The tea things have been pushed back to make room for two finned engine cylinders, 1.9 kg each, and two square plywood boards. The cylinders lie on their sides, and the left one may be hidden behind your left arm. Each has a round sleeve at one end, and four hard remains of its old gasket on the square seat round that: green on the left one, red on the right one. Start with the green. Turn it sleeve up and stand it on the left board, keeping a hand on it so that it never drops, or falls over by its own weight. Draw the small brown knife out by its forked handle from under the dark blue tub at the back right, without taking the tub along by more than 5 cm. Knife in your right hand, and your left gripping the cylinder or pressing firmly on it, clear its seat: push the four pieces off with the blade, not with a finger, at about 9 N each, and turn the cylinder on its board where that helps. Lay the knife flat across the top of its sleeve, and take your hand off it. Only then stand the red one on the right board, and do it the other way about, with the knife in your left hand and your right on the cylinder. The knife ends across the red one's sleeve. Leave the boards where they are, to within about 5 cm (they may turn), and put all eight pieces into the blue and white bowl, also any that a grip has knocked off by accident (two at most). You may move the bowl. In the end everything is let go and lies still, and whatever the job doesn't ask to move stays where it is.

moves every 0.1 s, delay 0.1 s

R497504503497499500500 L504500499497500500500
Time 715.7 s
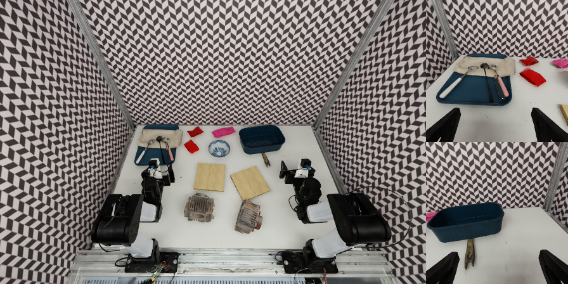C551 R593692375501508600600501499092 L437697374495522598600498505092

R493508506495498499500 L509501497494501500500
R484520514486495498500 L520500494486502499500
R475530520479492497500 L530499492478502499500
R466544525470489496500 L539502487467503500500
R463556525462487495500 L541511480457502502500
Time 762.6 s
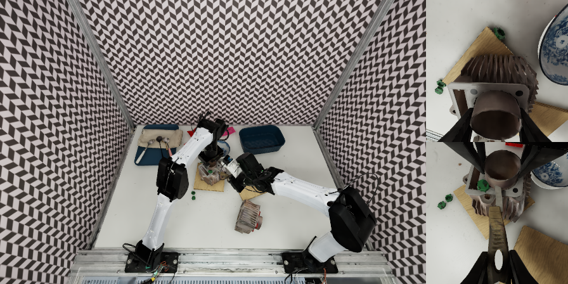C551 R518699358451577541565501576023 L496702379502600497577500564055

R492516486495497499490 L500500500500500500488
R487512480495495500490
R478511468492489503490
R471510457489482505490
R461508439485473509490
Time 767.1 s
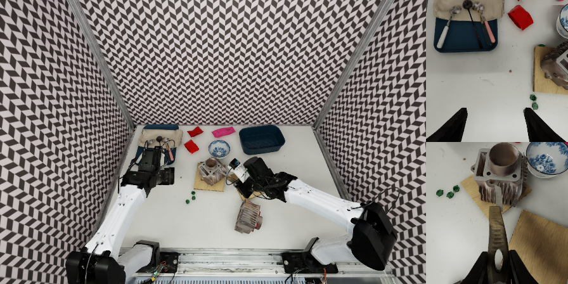C551 R525693350453578541567501574023 L445684355501584555600499499074

R496497504502502501490
R493495507503503502490
R482490518506507504490
R472485528509511506490
R460486539509515506490
R453487545508518506490
R452490549507520506490
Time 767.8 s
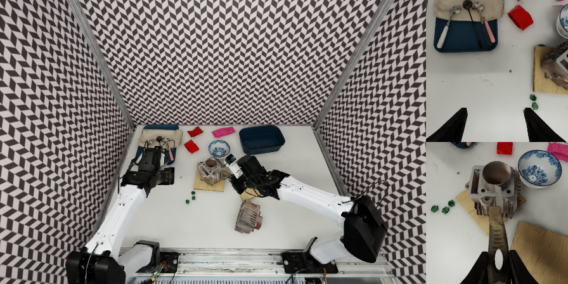C551 R518691357455575550574499568023 L445684355501584555600499499074

R455494550506521506490
R461500544505519505490
R467505539504517504490
R478511526503512503490
R486515516502508502490
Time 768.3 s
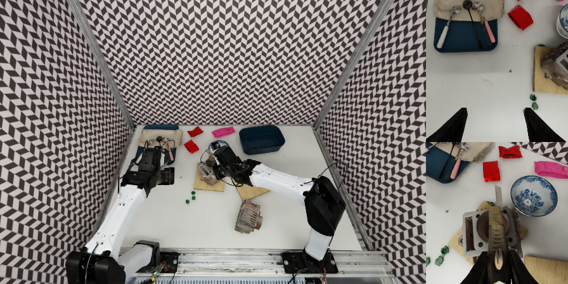C551 R504692373464571561586500551023 L445684355501584555600499499074

R491516508502505502490
R491515506503503502490
R492517504502502501490
R494520502
R494517502
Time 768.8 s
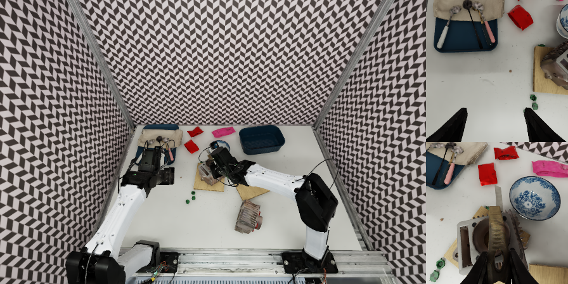C551 R502695375465569563588501548023 L445684355501584555600499499074

R494513501
R494510502501501500522
R494509501501501500522
R495510501501501499516
R496511500
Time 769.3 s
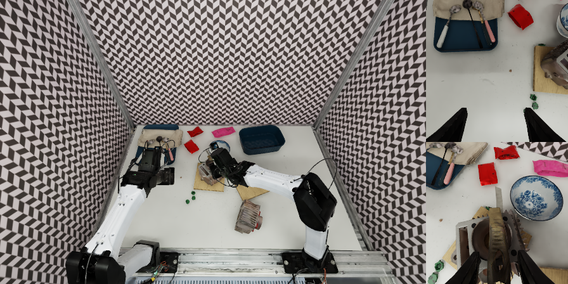C551 R502697376465568564588501547043 L445684355501584555600499499074

R497511500
R498508499
R502502496
R505496494
R508483488
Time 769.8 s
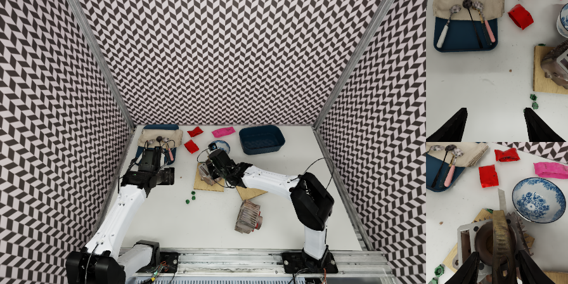C551 R500698376465567566588501547043 L445684355501584555600499499074

R511472484
R517463477498498498500
R519453475499496501500
R530454467498489502500
R540465458495483501500
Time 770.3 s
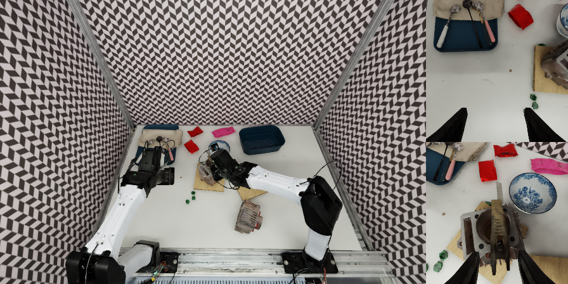C551 R504692370466570563588499548043 L445684355501584555600499499074

R548479449493477499500
R552486448492473499500
R552490445492471501500
R550492442492469502500
R548495438493469504540
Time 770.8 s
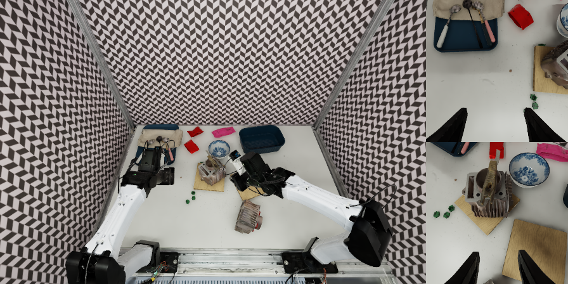C551 R525687353455575548576504565043 L445684355501584555600499499074

R547497436494469505540
R547502433496469505521
R546504432498470505500
R544512431503471504500
R541518430506472503500
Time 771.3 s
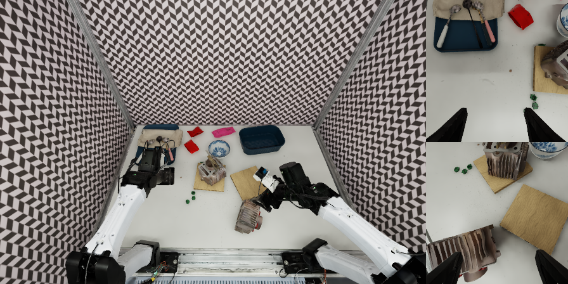C551 R548689334442575532556509582083 L445684355501584555600499499074

R530527437510475502500
R519531446512477502500
R504527461510480502500
R496518475507483503500
R492505487504487504500
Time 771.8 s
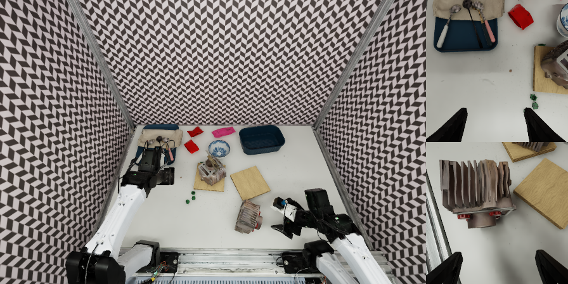C551 R560701316439574528540498592083 L445684355501584555600499499074

R492497492504491505500
R492492495504494505500
R493493495503495505500
R494493495502496505500
R494493495502496505500
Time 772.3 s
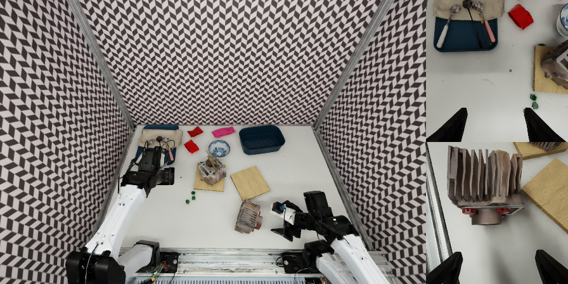C551 R559703315437573526534496594083 L445684355501584555600499499074

R494494495501496505500
R496496495500497503500
R498499496
R500500498
hold
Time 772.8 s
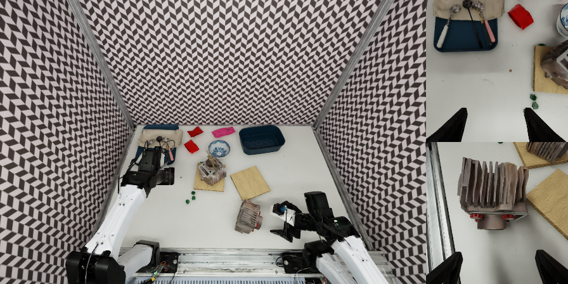C551 R558702314433570525530495595083 L445684355501584555600499499074

hold
hold
hold
R497504500499501500500
R494508501
R489514502498503501500
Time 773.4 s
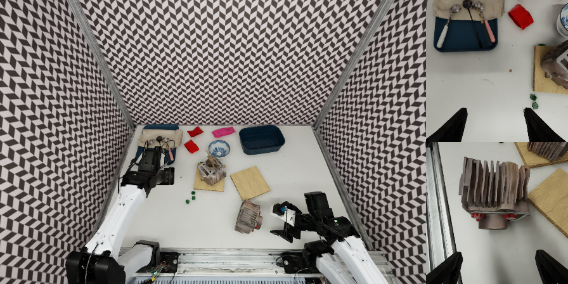C551 R557702313433570523530497595083 L445684355501584555600499499075

R486517504498505500500
R485517509499506500500
R486514514500508500500
R488511517502509501500
R488510518502508501500
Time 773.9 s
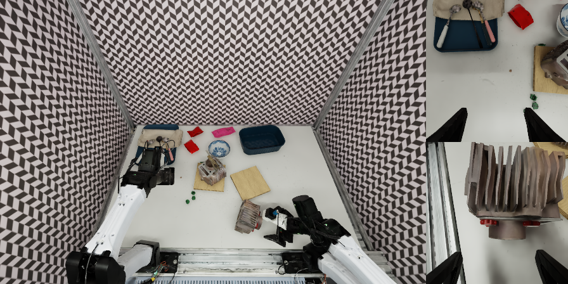C551 R551710311432571518528503596083 L445684355501584555600499499075

R489508518503507501500
R488507518504506500500
R488507517505505500500
R488506516505505501500
R490505516505505501483
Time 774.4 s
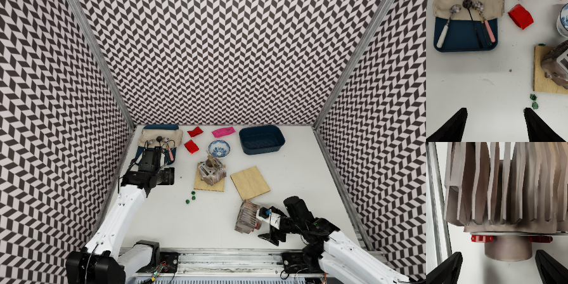C551 R547715313432572518530505595083 L445684355501584555600499499075

R491503516505505501483
R493499514505504501490
R495498510504503501500
R497497509504503501500
R498497508504503501500
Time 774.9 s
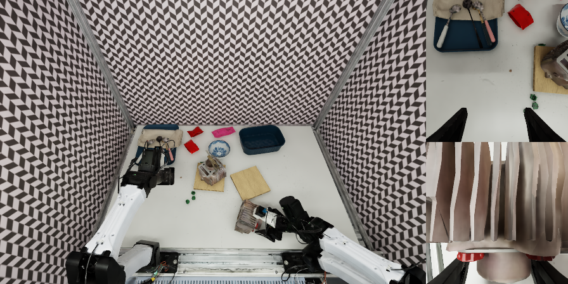C551 R545717315433571520532504595067 L445684355501584555600499499075

R498498507503503501500
R499499506503503500500
R500499504
R500499503
hold
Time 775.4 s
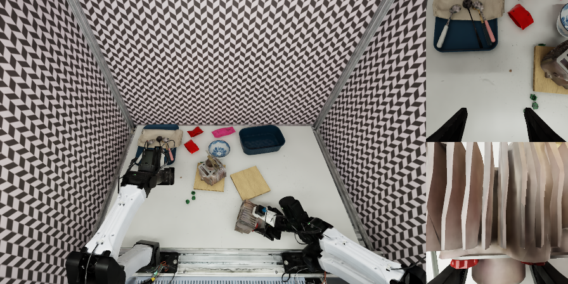C551 R545717317433570524534501594066 L445684355501584555600499499075

hold
hold
hold
hold
R500500499499499500476
R500500499499499500476
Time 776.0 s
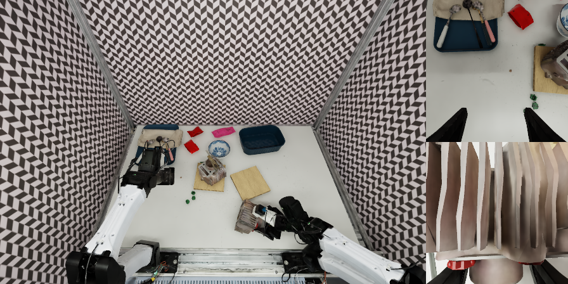C551 R545716317433570524535501594061 L445684355501584555600499499075

R500500500500499500487
R500500500500500500488
R500500500500500500488
R500500500500500500488
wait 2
R498496502501500501490
R497493503502500502490
R492484508505499505490
R487475512507499507490
R483466515510498510490
R478455518512498512490
R474445522515497515490
R470435524517497518490
R464425527519496520490
R459415529520496523490
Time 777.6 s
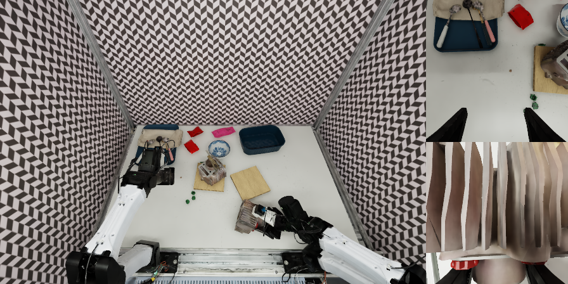C551 R545716317434571523534501594055 L445684355501584555600499499075

R451407531520496524490
R444399534520496525490
R436396536520496525490
R431394539520496525490
R428398540519497522490
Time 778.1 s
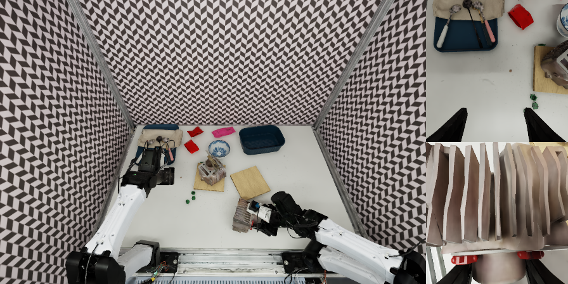C551 R540712318440577520535503594054 L445684355501584555600499499075

R425400542518498521490
R425403543516498517490
R426407543514499515490
R434413539513500514490
R442421534513501513490
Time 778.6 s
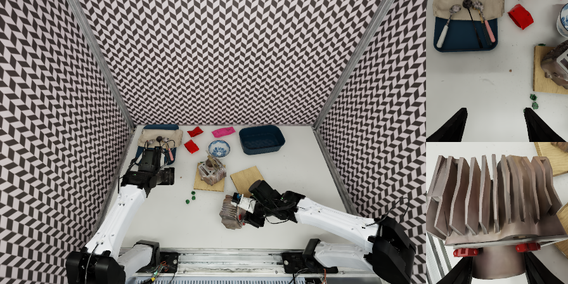C551 R529706322454588513533503594054 L445684355501584555600499499075

R458427526509502507490
R471431518503504499490
R481431516499510496490
R482428517498516497490
R484430523499526501490
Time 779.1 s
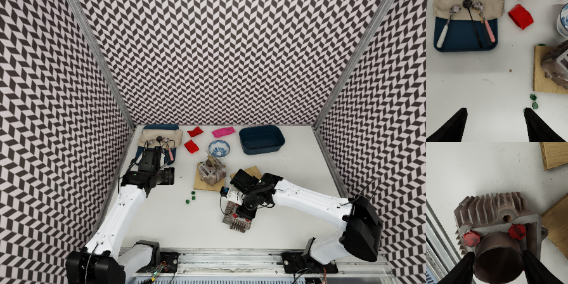C551 R528701324481598504538504592054 L445684355501584555600499499075

R491440525499534500490
R500453525499539500490
R509462522498542500490
R514465525500545502490
R515463527502548504490
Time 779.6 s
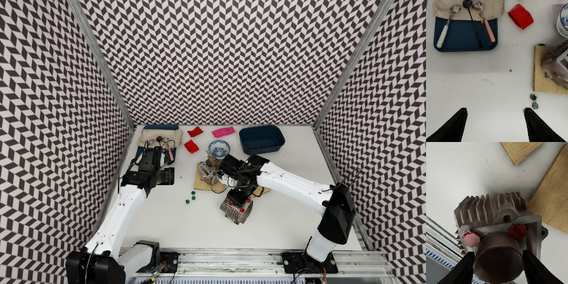C551 R527694332492600500571505570054 L445684355501584555600499499075

R512460531505549507490
R508458533507550509490
R505458534508550510490
R505459534507550510490
R507460534507549510490
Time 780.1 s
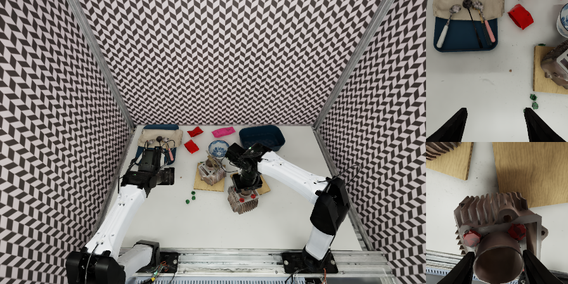C551 R534694341496600502598503518054 L445684355501584555600499499075

R509460533506549509490
R510459532507550509490
R509458531507550509490
R508456531508549509490
R509455532508549509490
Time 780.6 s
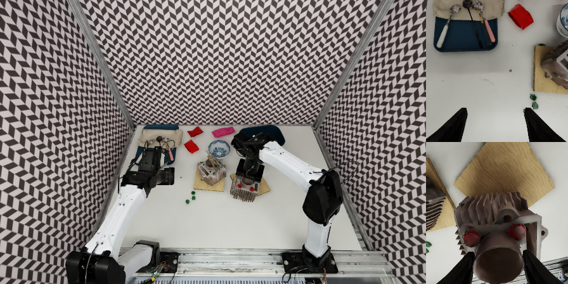C551 R538694352497600503591504459054 L445684355501584555600499499075

R508455531508546509490
R509456529508544509490
R506462522508535508490
R504468516509528507490
R500473510509518507490
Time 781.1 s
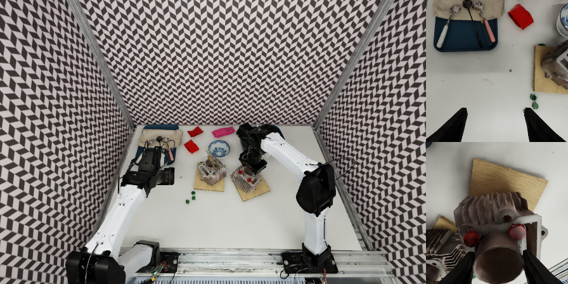C551 R542694362499600505559504419054 L445684355501584555600499499075

R498478509509511507490
R497482507509506506490
R496483505507503505490
R497483504506502504490
R497483505506502503490
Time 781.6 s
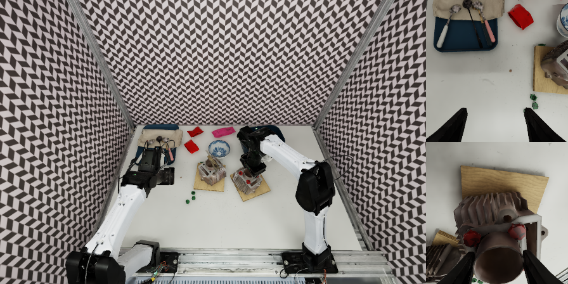C551 R542700362500600503549503413054 L445684355501584555600499499075

R498487504505502503490
R500493503503502502490
R502499502502502501507 L506499501500498500500
R503505500500501500500 L512499502500497501500
R507508501 L530498506500494502500
R514509504499501498500 L542496509501490503500
